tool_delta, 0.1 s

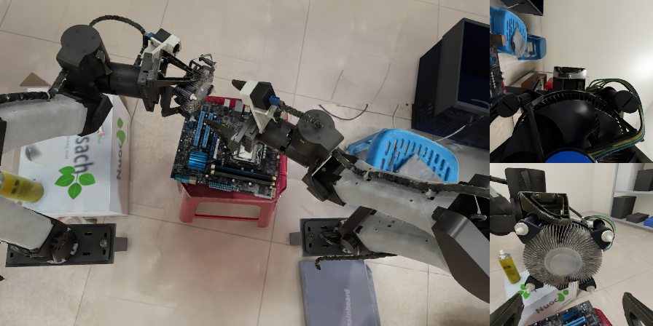R 18 571 253, -85 9 52, 52 3 85, 92. L -37 559 271, 99 2 -10, 3 -100 9, 88. Camera 1219, 10 97 24, 100 -10 0

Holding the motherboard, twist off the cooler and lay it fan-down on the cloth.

R521497500501508497501 L504511501498501508484
